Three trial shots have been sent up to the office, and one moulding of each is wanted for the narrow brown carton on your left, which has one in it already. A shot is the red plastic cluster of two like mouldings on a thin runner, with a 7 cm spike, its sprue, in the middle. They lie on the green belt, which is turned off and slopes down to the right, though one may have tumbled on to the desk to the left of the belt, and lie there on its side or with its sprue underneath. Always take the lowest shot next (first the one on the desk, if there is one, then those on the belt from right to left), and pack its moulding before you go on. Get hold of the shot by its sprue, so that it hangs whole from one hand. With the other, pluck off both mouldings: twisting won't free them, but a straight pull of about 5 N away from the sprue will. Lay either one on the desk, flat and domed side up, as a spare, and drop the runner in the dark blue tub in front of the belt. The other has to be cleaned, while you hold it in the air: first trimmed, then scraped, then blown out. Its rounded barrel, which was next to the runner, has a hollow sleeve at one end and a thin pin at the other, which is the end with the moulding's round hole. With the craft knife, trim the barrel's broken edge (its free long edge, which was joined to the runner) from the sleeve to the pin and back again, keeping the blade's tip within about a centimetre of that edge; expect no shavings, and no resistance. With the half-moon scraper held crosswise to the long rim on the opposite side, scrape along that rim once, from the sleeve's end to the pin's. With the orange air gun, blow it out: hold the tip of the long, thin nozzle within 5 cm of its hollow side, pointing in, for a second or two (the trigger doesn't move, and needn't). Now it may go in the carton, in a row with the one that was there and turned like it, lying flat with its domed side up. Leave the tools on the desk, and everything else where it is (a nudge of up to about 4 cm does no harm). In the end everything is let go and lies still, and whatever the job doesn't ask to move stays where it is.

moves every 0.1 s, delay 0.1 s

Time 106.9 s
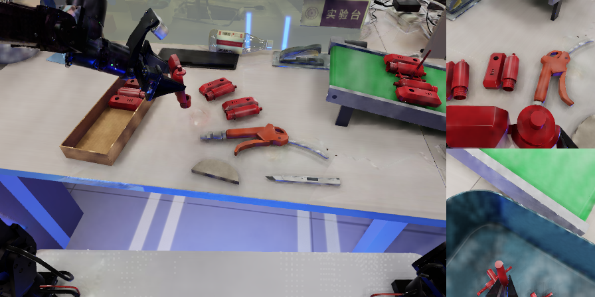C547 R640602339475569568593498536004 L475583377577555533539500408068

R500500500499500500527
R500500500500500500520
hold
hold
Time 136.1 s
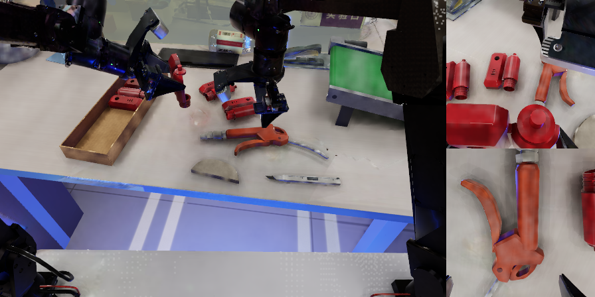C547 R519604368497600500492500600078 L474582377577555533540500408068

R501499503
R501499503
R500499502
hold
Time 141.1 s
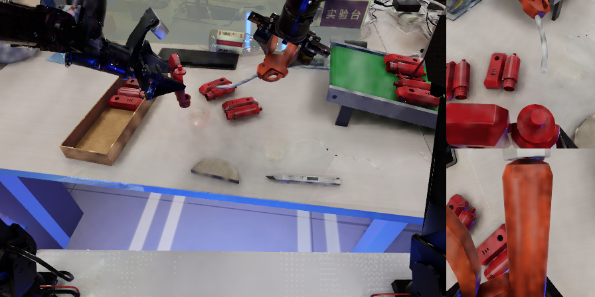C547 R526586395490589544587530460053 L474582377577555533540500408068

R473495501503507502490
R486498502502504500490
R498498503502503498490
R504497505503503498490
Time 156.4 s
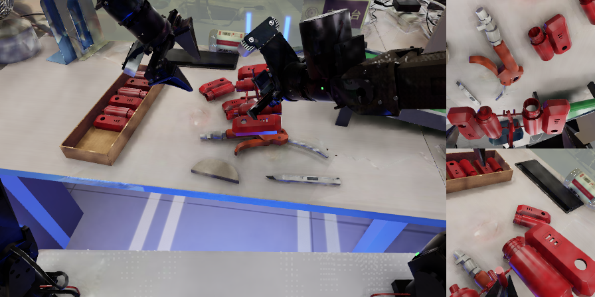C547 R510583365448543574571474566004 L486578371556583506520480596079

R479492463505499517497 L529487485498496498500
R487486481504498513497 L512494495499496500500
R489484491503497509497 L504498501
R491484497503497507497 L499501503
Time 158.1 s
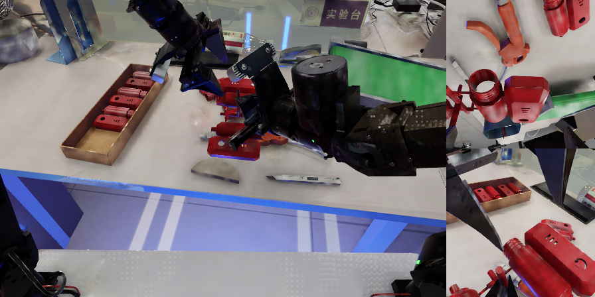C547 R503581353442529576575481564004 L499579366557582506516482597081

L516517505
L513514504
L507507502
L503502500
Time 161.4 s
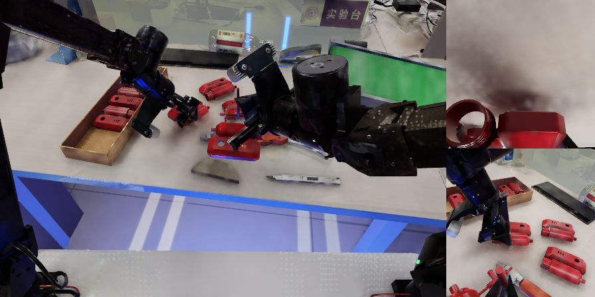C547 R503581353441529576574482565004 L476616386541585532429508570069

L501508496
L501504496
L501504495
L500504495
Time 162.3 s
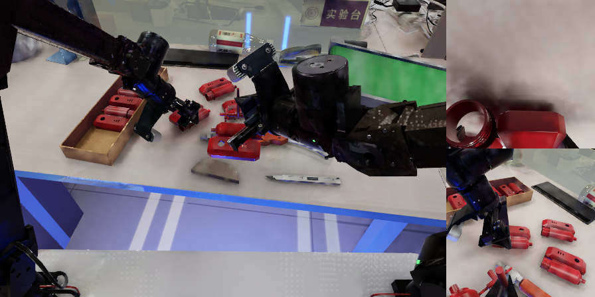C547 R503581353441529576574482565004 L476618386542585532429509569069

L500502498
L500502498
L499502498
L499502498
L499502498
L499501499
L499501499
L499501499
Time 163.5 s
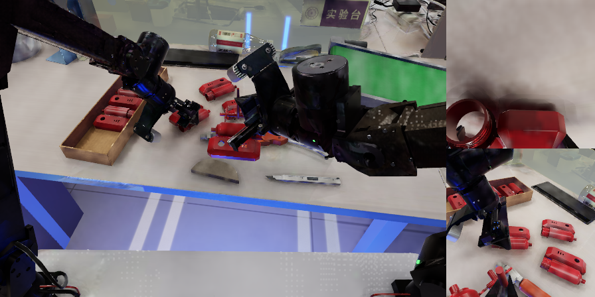C547 R503581353441529576574482565004 L476618386542585531429510569069

L500500500500500500510
L500499502
L499499503
L499499503
L496487499
L492476495
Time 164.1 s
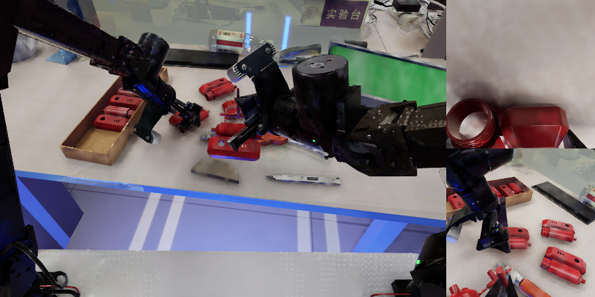C547 R503581353441529576574482565004 L476619385542586530429511569079

L495458485504505500500
L503445478507510499500
L511442466510518500500
L517446457511524500500
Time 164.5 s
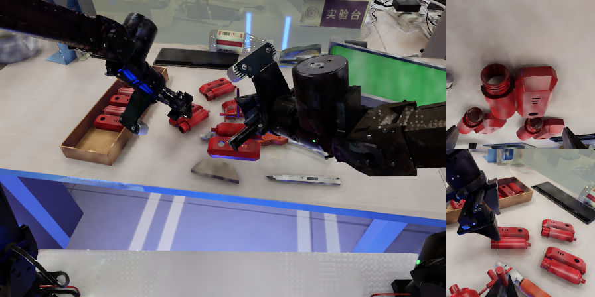C547 R503581353441529576574482565004 L473605379542586531433506574079

L523452449511530500500
L525456447511532500500
L527465447511534501500
L528471448511535501500
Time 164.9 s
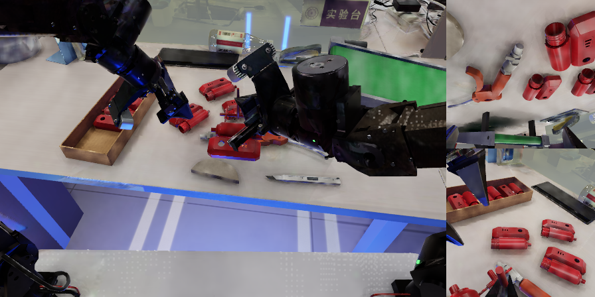C547 R503581353441529576574482565004 L479589360550583525462495592079

L530480452510535501500
L531483456509534500500
L526488468507527500500
L521489477506520498500
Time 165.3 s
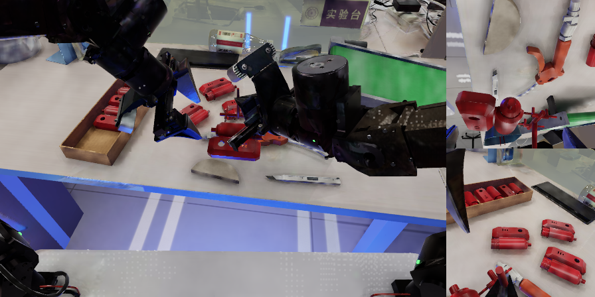C547 R503581353441529576574482565004 L488584342554583511502486599079

L513491489504511498500
L508492496502506497500
L505492500502503497500
L505493500501502497500
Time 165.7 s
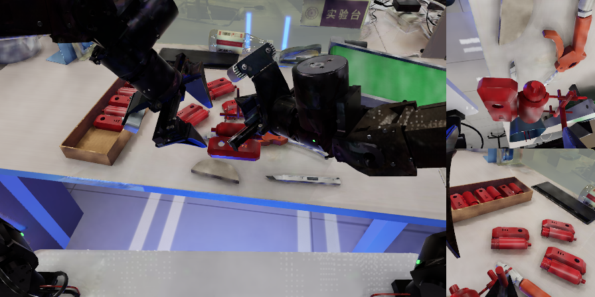C547 R503581353441529576574482565004 L490583338555583506515483597079

L505493500501502497500
L505493500501501497500
L504495500501501497500
L503496501
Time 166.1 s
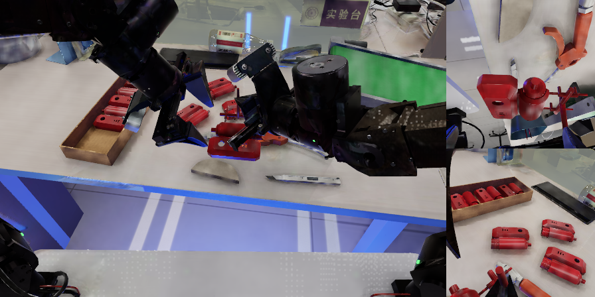C547 R503581353441529576574482565004 L491582338556583506515483597079

L502497500
hold
hold
hold
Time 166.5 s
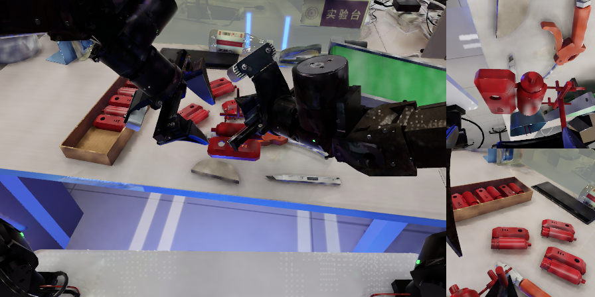C547 R503581353441529576574482565004 L491581338557582506515482597079

hold
L508509501
L516518502500499500500
L519524503
L517524505
L513519506
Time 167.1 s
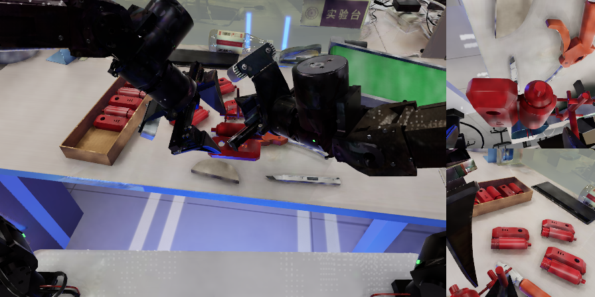C547 R503581353441529576574482565004 L497587338558582506516482597079

L510516506
L505509504
L502505502
L500502502
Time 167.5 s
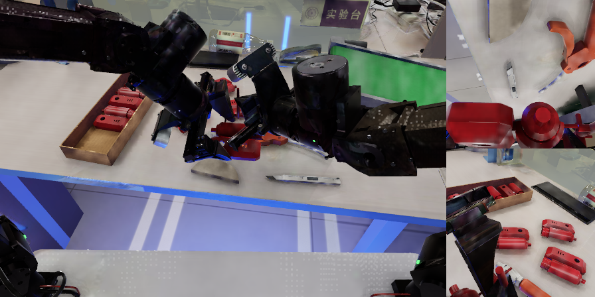C547 R503581353441529576574482565004 L500592339558581506515482597079

L499502501
L499502501500499501460
L499502501500499501460
L500502499499499501460
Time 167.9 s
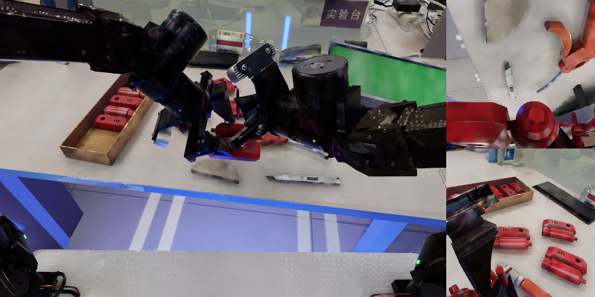C547 R503581353441530575574482565004 L500592340558581507515481597067

L499502499499499501460
L499501500500500501460
hold
hold
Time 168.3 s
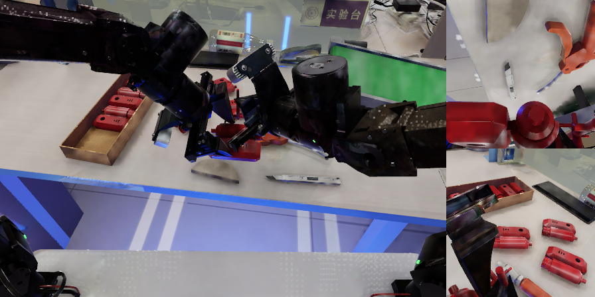C547 R503581353441530575574482565004 L500592339558581507514481597067

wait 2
L498503491
L497506481
R512497507501502497497 L496507474500501500490
R527494516503505493497 L497508470498504500490
R552492526504509485497 L496506483504513501490
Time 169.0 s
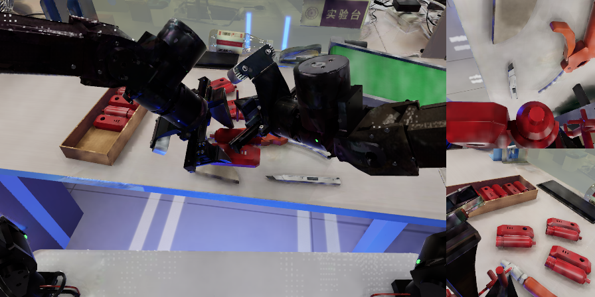C547 R506580354442530576574481564004 L499594334557582510514479597067

R559498520499505479497 L499495507514519498490
R567502514496504476497 L500490519521526496490
R569506507493503475497 L500489521523529496490
R570510499489501476497 L500489522525531497490
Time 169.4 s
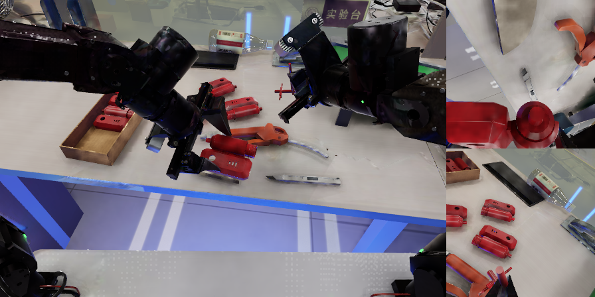C547 R531576364462539584576462552004 L496595335558581508536466587067

R571511494486501477497 L499489523526531497490
R569512486482500480497 L499489523528530497490
R568513480479499483497 L498488523529529497490
R566514475476498489497 L497487523529529498490
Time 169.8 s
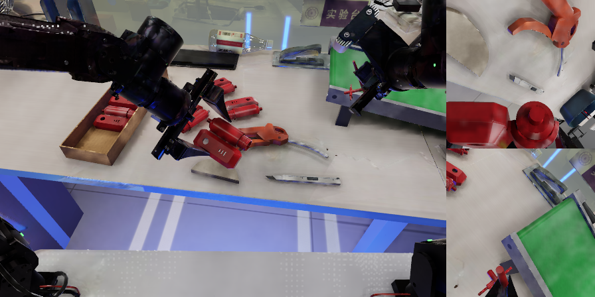C547 R562577363483559579569450552004 L494594344562578510561445557067

R564516472474498493497 L496487524529528498490
R561515470475497501497 L495487524530528499490
R559514470476498508497 L494487523531527499490
R558515473481498515497 L493487523532527499490
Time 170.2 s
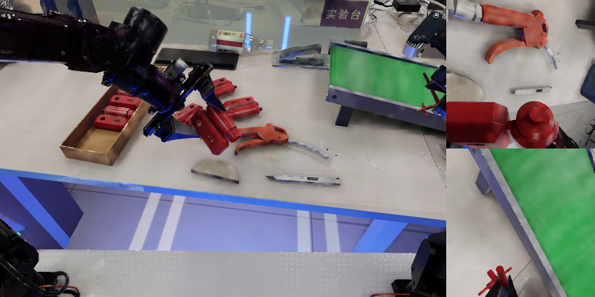C547 R592580355493580559568460561004 L490592352565575513573433515067

R556516475485499520497 L493487523532526499490
R553519477491500523497 L492486523533525500490
R550521479497502524497 L492485523534525501490
R536528483501502521497 L490485523534524501490
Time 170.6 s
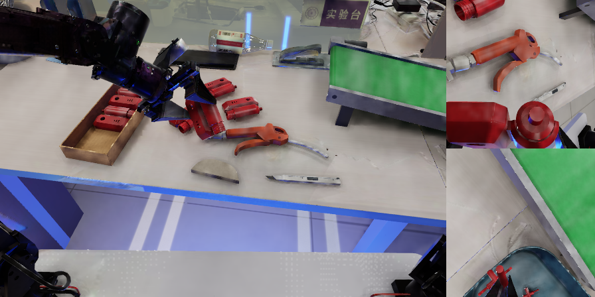C547 R619586345480587545578485561004 L486590361569570519572437469067

R525534487503502518497 L490486522534524502490
R506534496503500512497 L489486521535523502490
R497532501503499508497 L488485521536523503490
R490517504503499506497 L487484520536522503490
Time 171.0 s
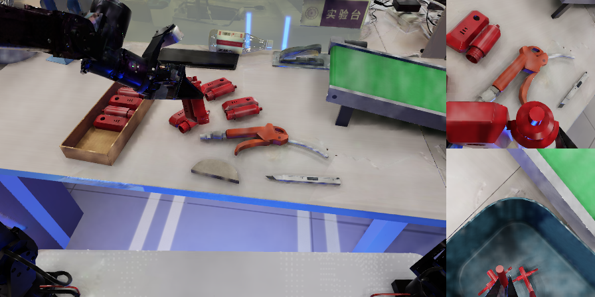C547 R631600340470584546581496559004 L480588369572564526561459432067

R490505504503499506497 L487485520535521504490
R490498504503500505497 L490485516530518503490
R489497503503500506497 L492487513525514503490
R488497503502500506497 L498489507516509500490
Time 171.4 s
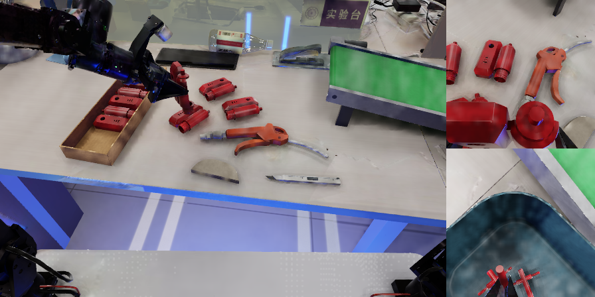C547 R631604340470583546580495559004 L475585375575559531545490411067

R488497502502500506497 L501490504509505499490
R490498501501500505497 L503491502505503498490
R494498501501500503497 L503492502504503498490
R497498501 L503493501503502497490
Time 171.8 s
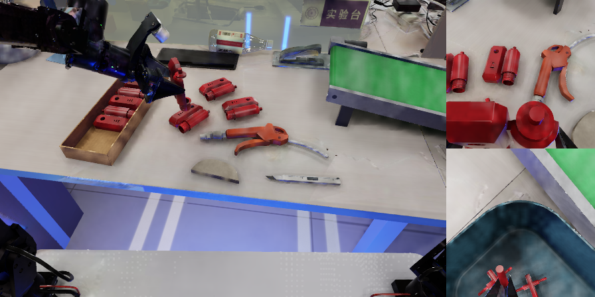C547 R629603341467581548581498559004 L474584377575557533541499409067

L503493501503502497490
L502494501503501498490
L501496500
L500498500
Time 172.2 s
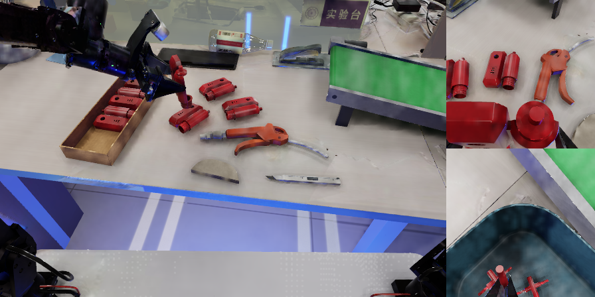C547 R629603341466581548581498559004 L474583377577555533540500408067

hold
hold
hold
hold
R500500500500500500527
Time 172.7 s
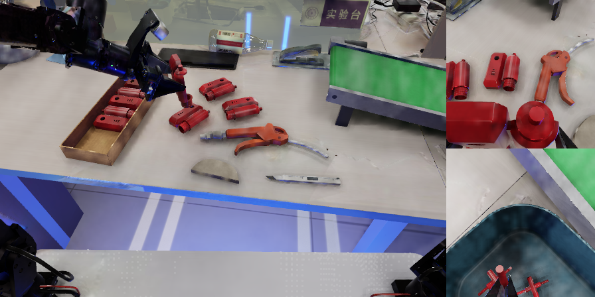C547 R629603341466581548581498559004 L474583377577555533539500408067

R500500500500500500527
R500500500500500500520
hold
hold
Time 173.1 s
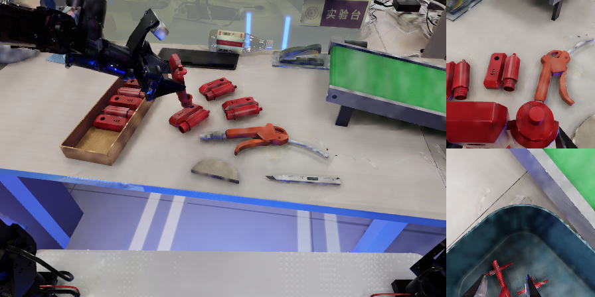C547 R629603341466581548581498559030 L474583377577554533539501408067

hold
hold
R500488500
R500475500
R489470505500497500500
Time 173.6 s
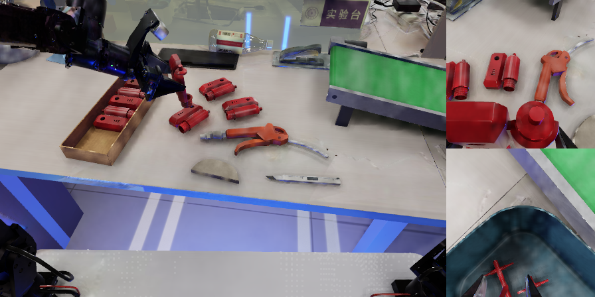C547 R629600341466581548581498559030 L474583377577554533539501408067

R478473510499494501500
R458488519499489501500
R446500524499486501500
R438509522499484500500
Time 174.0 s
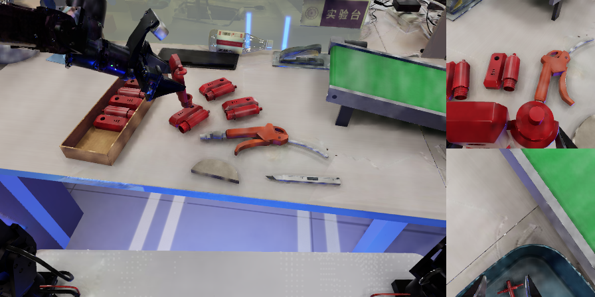C547 R617592346461581544573498568030 L474583377577554533539501408067

R438511519499484500500
R437511512499483499505
R437513507500483499505
R437514499500483498505
